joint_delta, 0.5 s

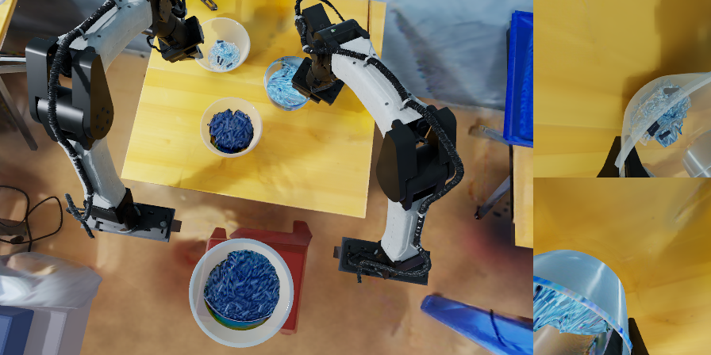R joints 33 123 102 -66 -3 54, 354 -72 63, 1 7 -100, -36 -93 -7, 5. L joints -6 118 89 -52 18 -33, 417 213 55, 12 -31 -94, 40 -85 34, 4. Camera 2 -9 849, 17 1 -98, 16 -99 2

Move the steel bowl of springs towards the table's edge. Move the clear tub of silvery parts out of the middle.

R500489506494500500495 L502484505494514500496
